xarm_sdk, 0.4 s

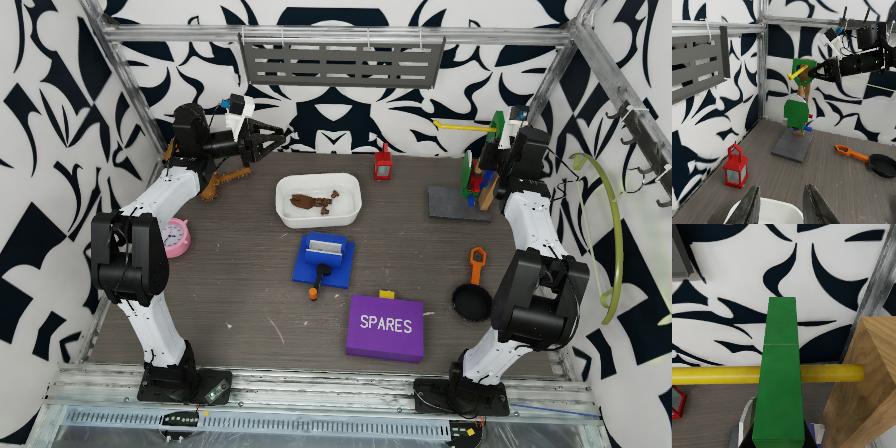R 515 -394 290, 94 -7 -34, -8 -100 -1, 16. L 467 114 338, 28 -96 -2, -96 -28 2, 28. Camera -169 -36 925, 56 2 -82, 4 -100 0
right.set_servo_cartesian([515.1, -394.4, 290.4, -177.8, -70.3, -6.6])
right.set_gripper_position(149)
left.set_servo_cartesian([466.8, 113.7, 337.8, 127.4, -88.5, -21.2])
left.set_gripper_position(260)

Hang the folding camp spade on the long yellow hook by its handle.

right.set_servo_cartesian([518.6, -395.7, 274.7, -177.2, -70.1, -6.1])
right.set_gripper_position(0)
left.set_servo_cartesian([466.8, 113.7, 337.8, 126.2, -88.4, -20.0])
left.set_gripper_position(262)
